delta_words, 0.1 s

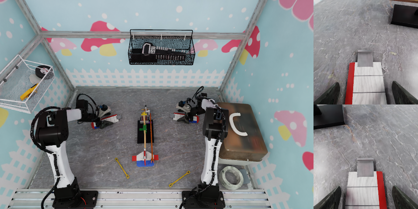R 158 865 601, -79 60 13, 16 0 99, 79. L -298 863 573, 78 55 31, 37 0 -93, 80. Camera 883, 1 78 63, 100 -1 0

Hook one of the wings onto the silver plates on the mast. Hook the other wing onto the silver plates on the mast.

R left 6 down 3 away 1 tipaway 0 open 1 L right 4 down 5 away 2 tipleft 1 open 1
